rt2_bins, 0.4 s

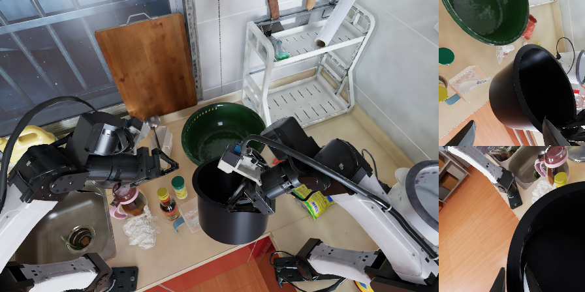R 91 -80 337, -13 77 -63, 85 -23 -47, 16. L 183 73 341, 29 -65 -70, -11 -75 65, 62. Camera -112 -47 875, 55 -2 -83, -5 -100 -1

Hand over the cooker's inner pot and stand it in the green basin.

0 128 128 128 129 129 129 255 128 128 128 128 128 128 79
